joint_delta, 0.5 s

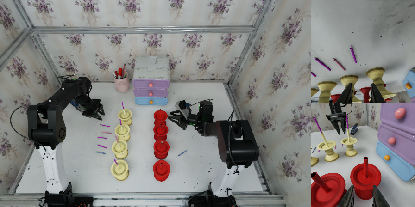R joints 2 104 45 28 -61 -27, 391 -146 114, 39 89 -25, 91 -41 -2, 29. L joints -2 122 104 -69 22 -72, 413 228 77, -1 -38 -92, 94 -31 12, 29. Camera -139 -54 861, 63 -1 -77, -1 -100 1

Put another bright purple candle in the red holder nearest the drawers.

R500500500500500500501 L499543542443489446501
